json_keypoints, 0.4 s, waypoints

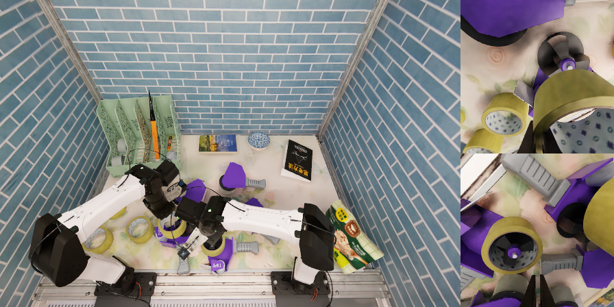R 139 30 129, 16 18 -97, 62 75 24, 5. L 206 186 126, -1 1 -100, -66 -75 0, 8. Camera -124 -48 880, 64 -1 -77, -1 -100 1
{"right": {"points": [119.3, 8.0, 245.7, 131.3, 20.6, 126.3, 146.7, 39.2, 132.4]}, "left": {"points": [207.8, 184.8, 246.3, 197.0, 175.4, 126.3, 215.1, 196.0, 126.2]}}

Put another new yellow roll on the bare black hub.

{"right": {"points": [119.2, 8.5, 245.5, 130.9, 21.3, 126.2, 145.7, 39.2, 132.0]}, "left": {"points": [224.0, 168.7, 244.8, 215.7, 162.3, 124.9, 229.2, 177.5, 124.9]}}
